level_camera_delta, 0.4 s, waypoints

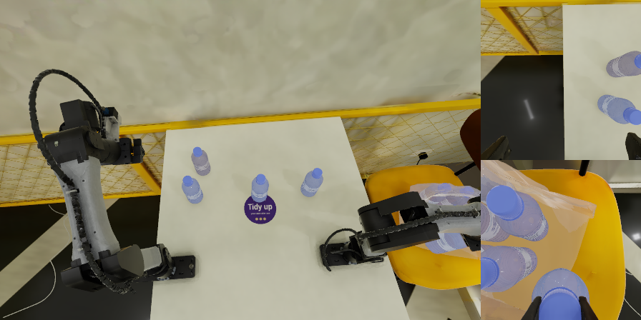R 655 767 175, 51 86 5, 10 0 -99, 30. L -341 604 367, -4 89 46, 100 0 9, 93. Camera 919, -2 87 49, 100 3 0

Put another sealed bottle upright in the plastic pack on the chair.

R534519512502497485470 L500500500
